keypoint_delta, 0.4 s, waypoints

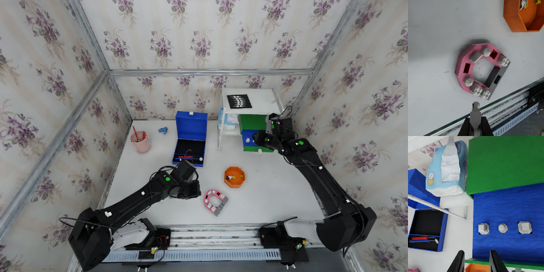R 260 604 493, -22 65 73, 93 36 -4, 26. L -16 761 279, 52 85 11, 86 -52 -4, 10. Camera 882, 1 77 63, 100 -1 0

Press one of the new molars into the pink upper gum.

R517530524564543484561509483 L582494523391550468394523481
